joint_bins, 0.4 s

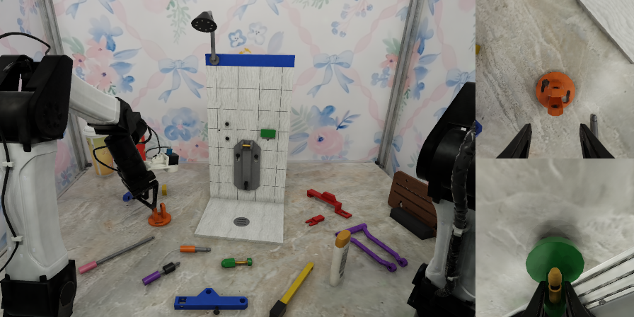R joints -54 65 36 -61 0 -15, 91 -423 49, -1 1 -100, -63 -78 -1, 19. L joints -6 102 74 -51 12 48, 358 234 75, 14 -22 -96, -82 -57 1, 49. Camera -317 18 484, 92 -2 -40, -2 -100 1

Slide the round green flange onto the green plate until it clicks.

149 108 135 114 101 165 15 128 128 128 128 128 128 136
